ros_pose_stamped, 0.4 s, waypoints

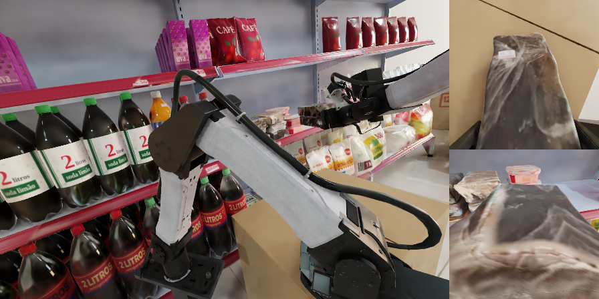R 496 -88 656, 79 53 -31, 56 -83 -1, 70. L 68 -65 455, 75 -9 -65, -12 -99 0, 92. Camera -252 -8 827, 87 40 -30, 36 -92 -18
right_pose: {position: {x: 0.4959, y: -0.0877, z: 0.6565}, orientation: {x: -0.774, y: -0.233, z: -0.563, w: 0.174}}
right_gripper: {position: 0.0699}
left_pose: {position: {x: 0.0677, y: -0.0652, z: 0.4547}, orientation: {x: 0.907, y: -0.052, z: 0.418, w: 0.025}}
left_gripper: {position: 0.0917}

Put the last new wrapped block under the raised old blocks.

right_pose: {position: {x: 0.4959, y: -0.0877, z: 0.6566}, orientation: {x: -0.774, y: -0.232, z: -0.563, w: 0.174}}
right_gripper: {position: 0.0297}
left_pose: {position: {x: 0.0692, y: -0.0614, z: 0.4519}, orientation: {x: 0.907, y: -0.057, z: 0.416, w: 0.018}}
left_gripper: {position: 0.0918}
